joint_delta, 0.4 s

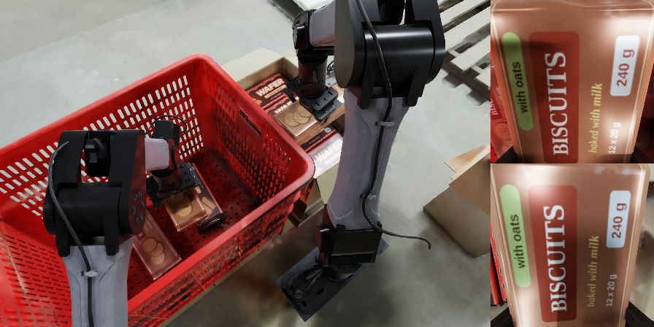R joints -33 117 71 -40 11 54, 294 -426 302, -4 -19 -98, -100 -4 5, 77. L joints -35 150 92 -24 -3 -30, 386 -59 155, 15 -3 -99, -11 -99 2, 76. Camera -6 2 911, 40 -30 -87, -60 -80 0

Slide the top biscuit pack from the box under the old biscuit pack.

R500416590349494501495 L464544609422490469496
